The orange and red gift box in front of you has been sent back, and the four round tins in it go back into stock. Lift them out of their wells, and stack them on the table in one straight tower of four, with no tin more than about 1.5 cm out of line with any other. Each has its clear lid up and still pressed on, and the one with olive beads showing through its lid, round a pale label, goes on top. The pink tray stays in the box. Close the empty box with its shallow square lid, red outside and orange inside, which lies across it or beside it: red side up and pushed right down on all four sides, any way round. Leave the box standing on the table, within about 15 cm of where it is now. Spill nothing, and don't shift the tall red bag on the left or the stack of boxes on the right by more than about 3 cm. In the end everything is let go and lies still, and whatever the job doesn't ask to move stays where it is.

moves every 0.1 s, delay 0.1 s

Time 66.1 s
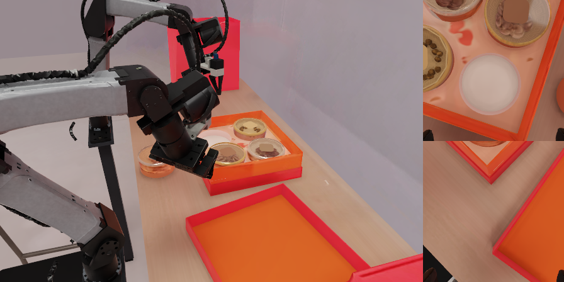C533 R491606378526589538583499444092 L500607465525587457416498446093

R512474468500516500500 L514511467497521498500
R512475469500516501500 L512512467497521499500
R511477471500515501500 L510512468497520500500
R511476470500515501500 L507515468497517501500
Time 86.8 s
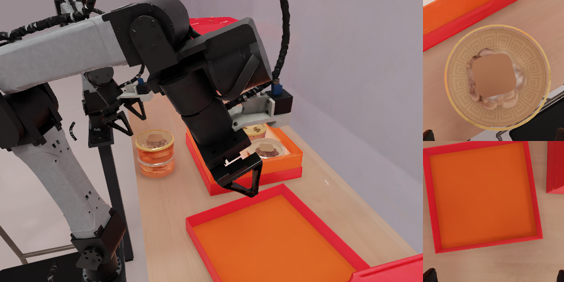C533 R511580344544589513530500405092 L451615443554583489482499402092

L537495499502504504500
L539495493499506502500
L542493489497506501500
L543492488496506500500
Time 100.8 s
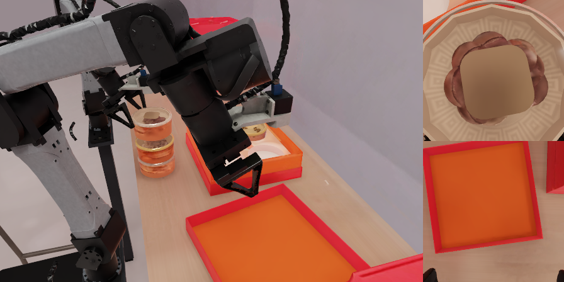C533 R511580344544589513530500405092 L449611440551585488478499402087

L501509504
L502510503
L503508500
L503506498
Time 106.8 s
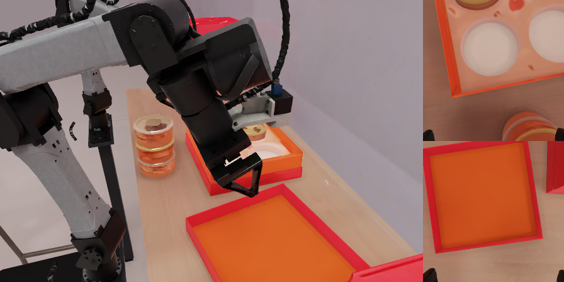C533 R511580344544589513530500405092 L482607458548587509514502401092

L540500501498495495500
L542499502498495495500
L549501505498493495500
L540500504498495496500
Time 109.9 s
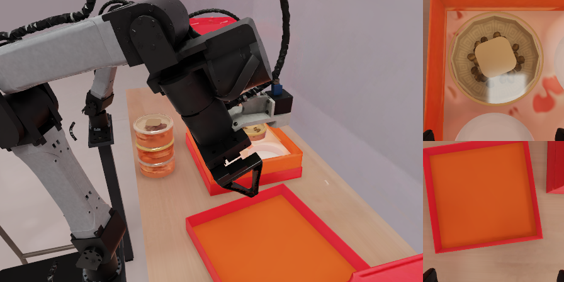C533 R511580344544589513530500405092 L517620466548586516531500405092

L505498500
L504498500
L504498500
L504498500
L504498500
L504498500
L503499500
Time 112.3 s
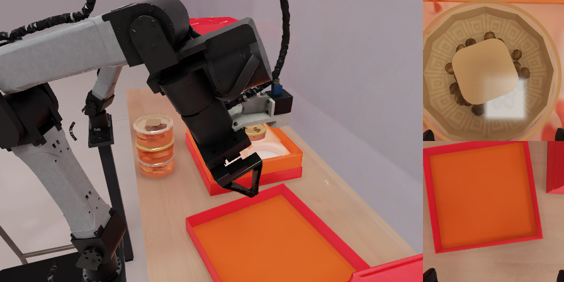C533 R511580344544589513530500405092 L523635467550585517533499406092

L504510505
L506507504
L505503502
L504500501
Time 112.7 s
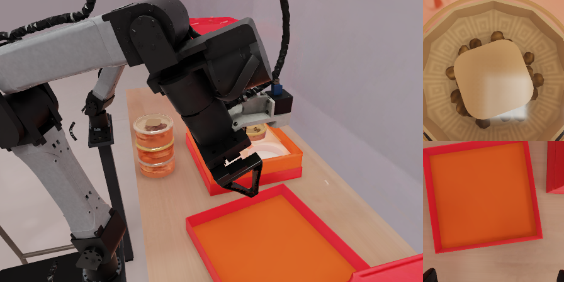C533 R511580344544589513530500405092 L524638468549585518535500406092

L502498500
hold
hold
hold
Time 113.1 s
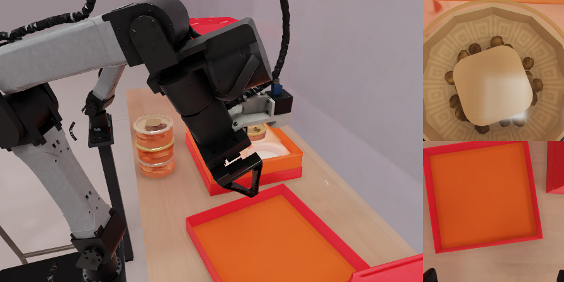C533 R511580344544589513530500405092 L524637468549585518535500406092

hold
L500500500500500500468
L500500500500500500468
L500500500500500500473
L500500500500500500473
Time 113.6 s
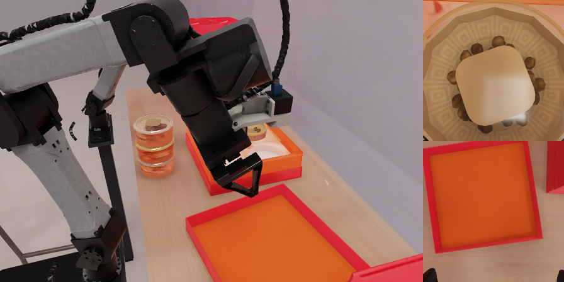C533 R511580344544589513530500405092 L524637468549585518535500406087

L500500500500500500473
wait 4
L500498500
L499496500
L499490500
L499483501
L500470501
L500458501
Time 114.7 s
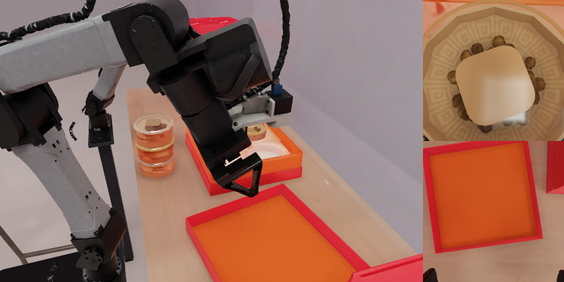C533 R511580344544589513530500405092 L525634468548586518535500406087

L498445500
L494437500
L480436497499503499490
L468438494499505499490
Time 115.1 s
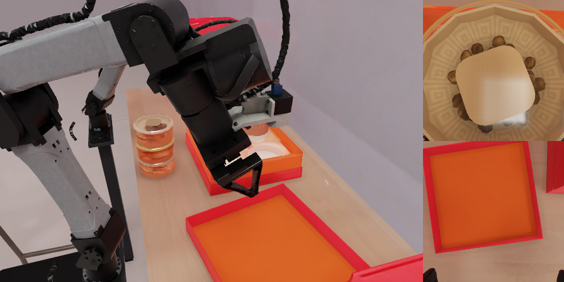C533 R511580344544589513530500405092 L525620468549585518535500406087

L456449489500508500490
L452462484500510500490
L450477481500511501490
L451483481500511502490
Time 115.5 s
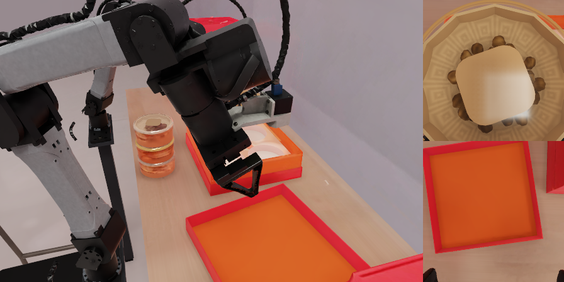C533 R511580344544589513530500405092 L512610465550585514527500404087

L453482482499511501490
L455479482499511499490
L454478482498511498490
L453478482498511498490
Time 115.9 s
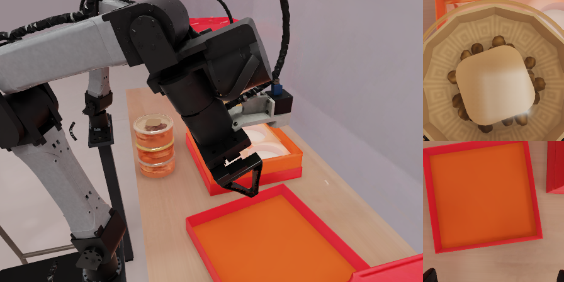C533 R511580344544589513530500405092 L501606460551586510519501402087

L455480483499510499490
L454481484499510500490
L453483485499510500490
L452485487499510500490
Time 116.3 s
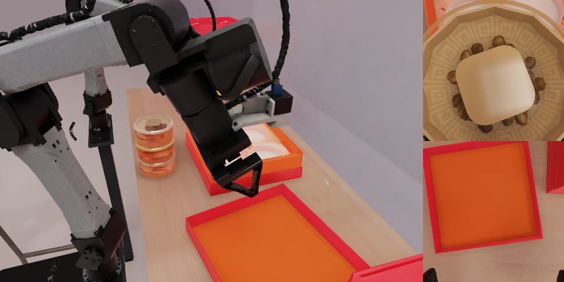C533 R511580344544589513530500405093 L487600454552585503507500400087

L451484487499510500490
L452484487499509500490
L453485488500508500490
L453487490500507501490
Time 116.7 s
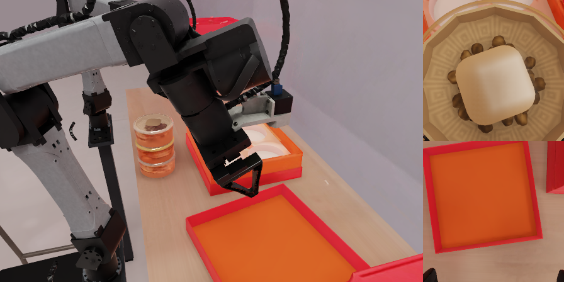C533 R511580344544589513530500405093 L474595448552585496494499400087

L452488492500507500490
L454489494500506500490
L454491495501506500490
L459494497501504500490
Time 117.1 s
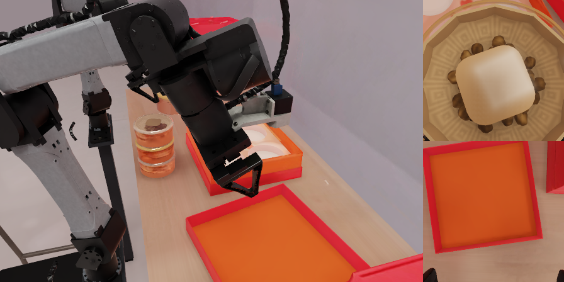C533 R511580344544589513530500405093 L461591442551585490483499401087

L463497499501503499490
L473499503
L479503505500500499490
L485507506
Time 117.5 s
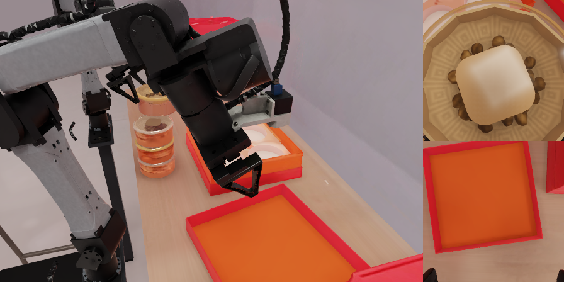C533 R511580344544589513530500405093 L453591440550586488479499402087

L486509505
L488507503500499498490
L491504502499499497490
L494503502498499497490
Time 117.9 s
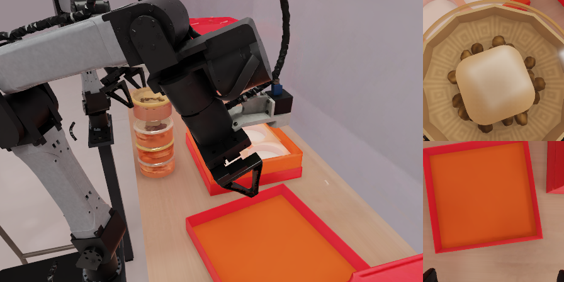C533 R511580344544589513530500405093 L450595440548587489477501403087

L497504503498499497490
L498505503498498497490
L498504503498499497490
L498501503497499496490
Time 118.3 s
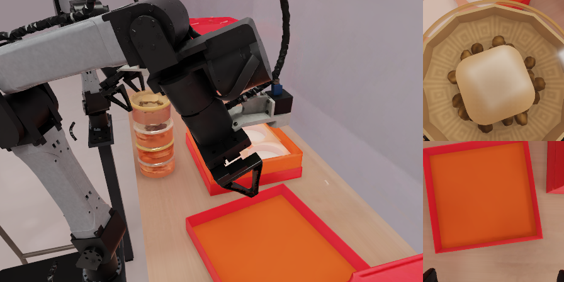C533 R511580344544589513530500405093 L449598440548587490477501403087

L499497502497499496490
L499495502497499496490
L499496502498499497490
L499496502498499497490
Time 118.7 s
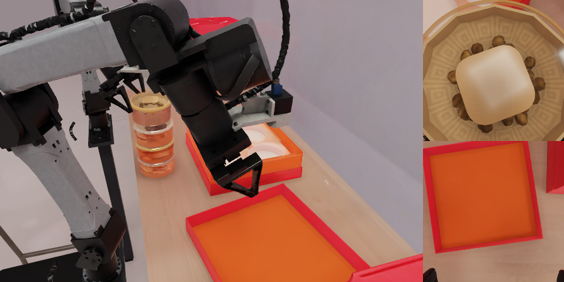C533 R511580344544589513530500405093 L449598440549587489477500403087

L498496502498499497490
L498496502498499497490
L498496502498499497490
L498496502498499497490
L498496502498499497490
L499497503498499497490
L500499503
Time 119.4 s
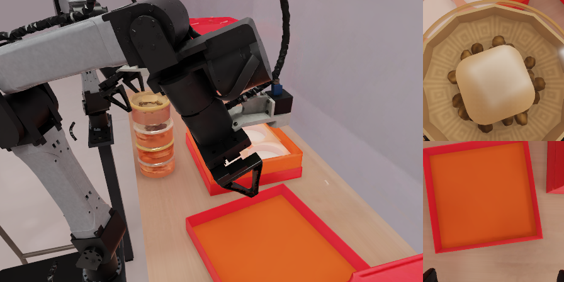C533 R511580344544589513530500405093 L449597441551585488478499403087

hold
hold
hold
hold
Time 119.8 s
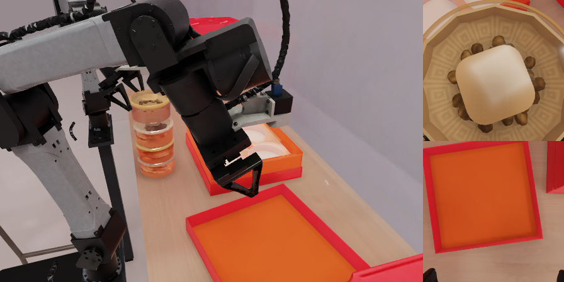C533 R511580344544589513530500405093 L449597441551585488478499402087

hold
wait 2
L500503500
L500507500
L500510500
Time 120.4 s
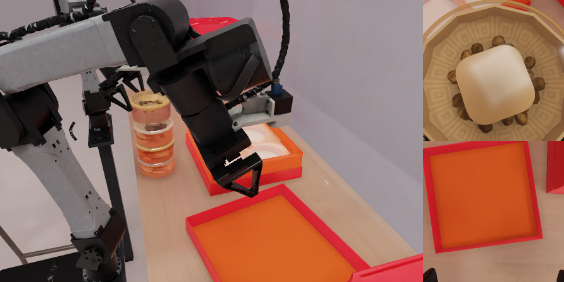C533 R511580344544589513530500405093 L449599441551585488478500402087

L501509500
L501508499
L501507498
L501504498
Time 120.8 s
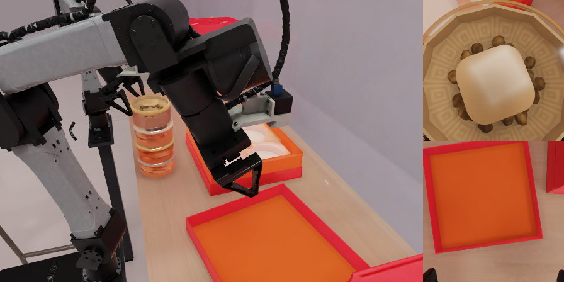C533 R511580344544589513530500405093 L449602441551585488478500402087

L501504498
L501504498
L501504499
hold
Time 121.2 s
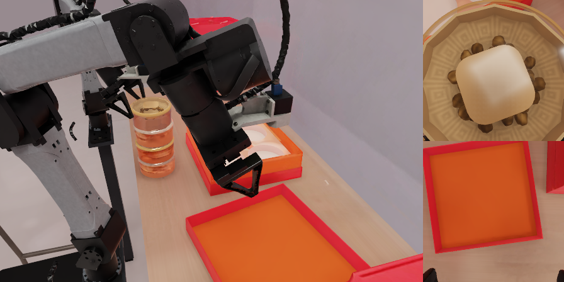C533 R511580344544589513530500405093 L449603441552585488478499402087

hold
hold
hold
R499503500500503500463 L499501500501500501514
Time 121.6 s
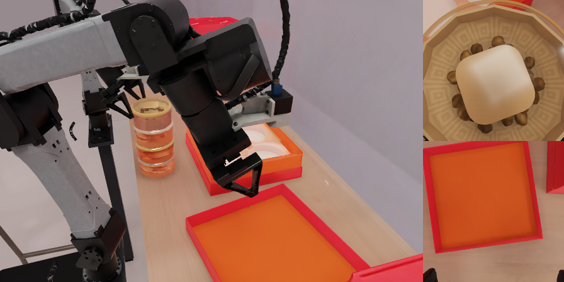C533 R511580344544589513530500405093 L449603441552585488478499402087

R499506501500505500463 L499501500501500501507
R497514501500512498481 L499501500501500501506
R496518502499517497500 L498501501
R496521503498522495500 L496500501
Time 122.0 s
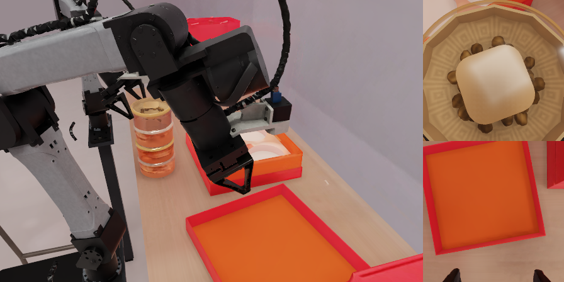C533 R510585345543590511523500403057 L449603441552584488478499402092

R499520501497526493500 L494499502
R501522498497529492500 L486492504
R502522496497531492500 L479485507
R502521495497532491500 L475475515501498501500
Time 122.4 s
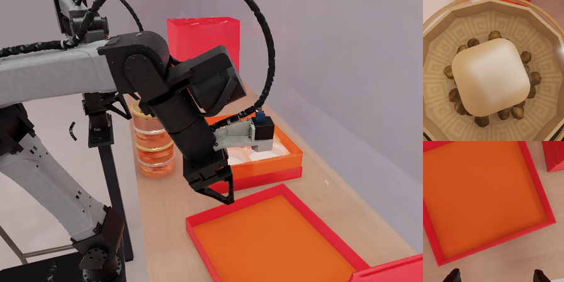C533 R506594348546589499503497400057 L446602440552585487477499403092

R502521495497533490500 L476468524500496501500
R502518494497532490500 L485473538502493502500
R502516493497530490500 L492481548503492503500
R503511492497527490500 L497489548505492504500
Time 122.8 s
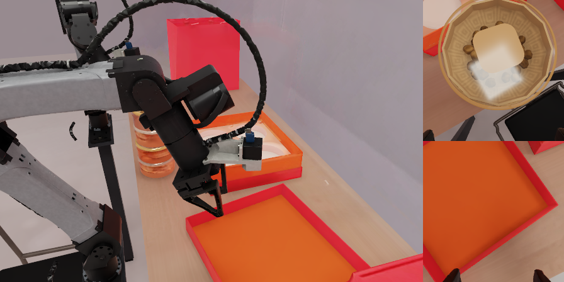C533 R505603349547587483475494403057 L441592449553584487483496402092

R502511492497525491500 L501493548504492504500
R501511493497523492500 L502494546504494505500
R500514494497523493500 L502494547503495505500
R501510494497518494500 L498497532503499505500
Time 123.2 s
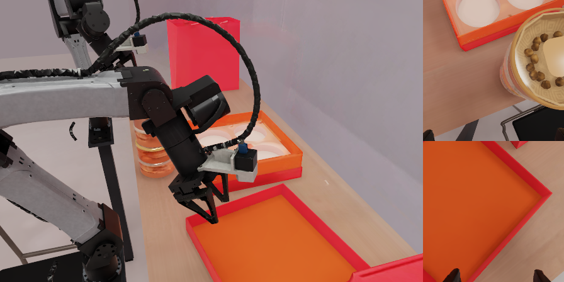C533 R505608349546584473458494410057 L444589465554584496498497400092

R500510494497518494500 L497498529503501506500
R499510494496518493500 L499498530502501506500
R498514496496519494500 L502496539502498506500
R498511495496516495500 L498495526501502505500
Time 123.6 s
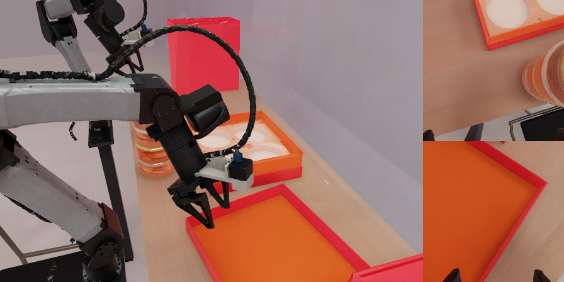C533 R504612350544583466445495417057 L446588478552585503507498400092

R498510494496517494500 L498494523500504504500
R497511494496517493500 L500494525500504505500
R495515495495519494500 L503493535499500504500
R496511494495515495500 L501494520499504504500
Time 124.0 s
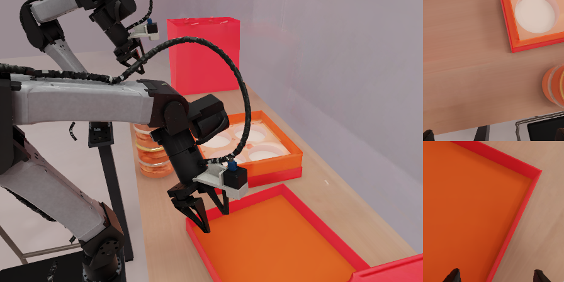C533 R503617350541582459434496425057 L447586490550586508517500401092

R497510493495516495500 L502494518498506503500
R495510493495516494500 L504493520498506503500
R493514494494518495500 L506492532498501503500
R493511493494514496500 L506494518498505502500
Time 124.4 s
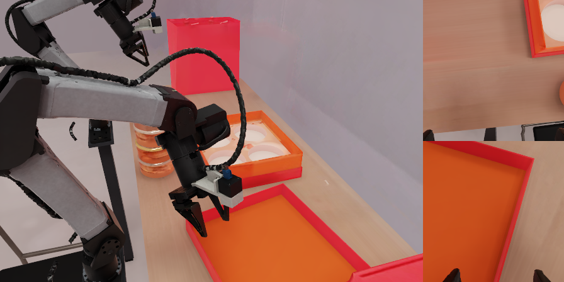C533 R503621351537581454425498434057 L447585500548587512522501403092

R494510492494514496500 L507494517497506502500
R494511491493515496500 L508493520497505501500
R493514492493515496500 L509490531497501501500
R493510492493512497500 L507492519497503500500
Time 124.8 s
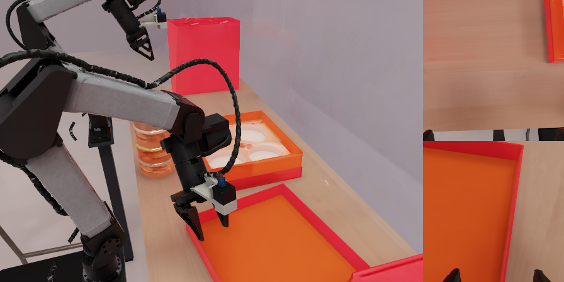C533 R502627352531580448415499447057 L449583513545588514528501404092

R494509491493509497500 L508493515497505500500
R496508491493507497500 L508495513497504500500
R496510490493506498500 L507491516497502499500
R497509491493505498500 L507493514497502499500
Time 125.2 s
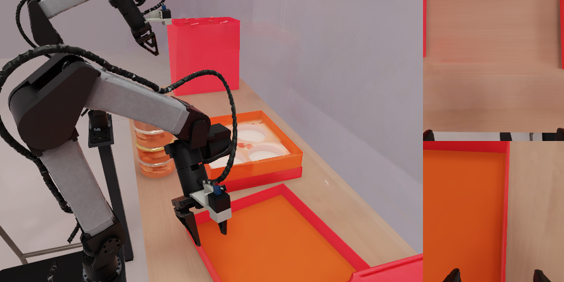C533 R501630351528579445411499454057 L451582520543589515530502405092

R498506492494503497500 L507495510497503499500
R498504492494502498500 L505495505497503499500
R498503491494501498500 L505495503497503498500
R498503491493501499500 L505495503497503498500
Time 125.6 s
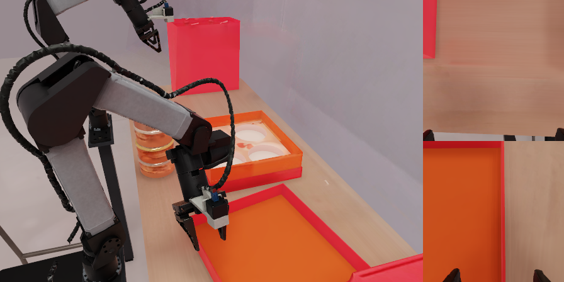C533 R502633351527579445410501457057 L452581524542589516532502405092

R498503491493500499500 L505496503496503499500
R498503490493500500500 L506496504496503499500
R498503490493500500500 L506496504496502499500
R498502490493500500500 L504497501496503498500
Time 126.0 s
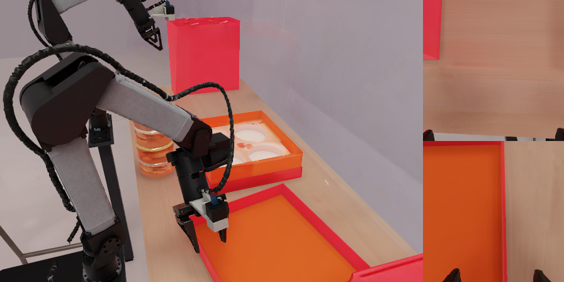C533 R502635351527579445410501457057 L453581527541590516533502406092

R497500490493499500500 L503497498497503498500
R497498490493499500500 L503497495497504498500
R497497490493499500500 L504497494497504498500
R497497490493500500500 L504497495497504498500
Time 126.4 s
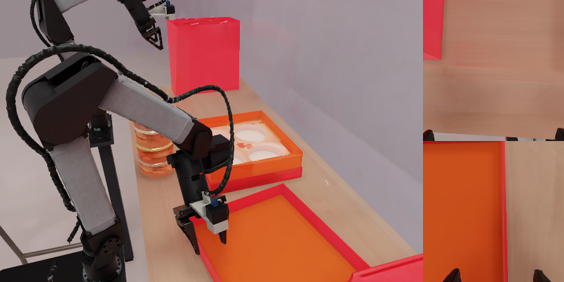C533 R502635351528579445410502457057 L452581527541590516533502406092

R497497490493500500500 L504497495497504498500
R497497490493500500500 L504497495497503498500
R497497490493500500500 L504497495497503498500
R497497490493499500500 L504497495497503498500
R497497490493499500500 L504497495497503498500
R497497491493500501500 L504497495497503498500
R498497492494500501500 L503497495497503498500
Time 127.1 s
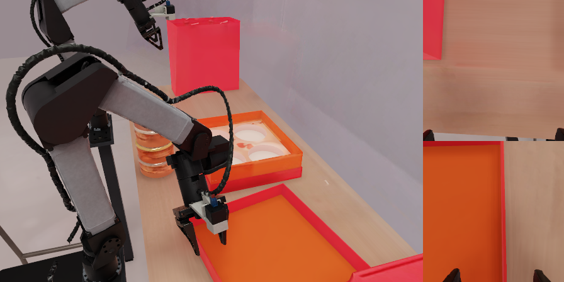C533 R502635350528578443410501457057 L452581527541590516533502406092

R497497493494500501500 L503497495497503498500
R498496493495499501500 L503497495497503498500
R498496493495499501500 L504497495497503498500
R498496493495499501500 L504497495497503498500
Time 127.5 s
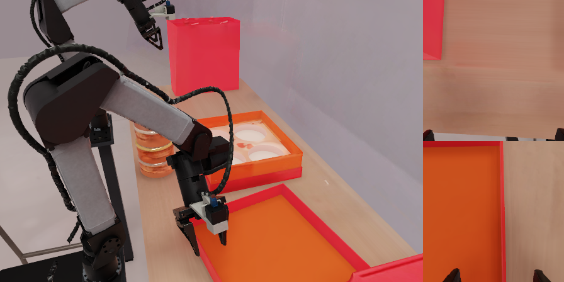C533 R502635350528577443410501457057 L453581527542589516533501406092

R498496493495499501500 L503497495497503498500
R498496493495499501500 L503498496497503499500
R497496494495499501500 L503498496497503499500
R497496494495499501500 L502499496497503499500
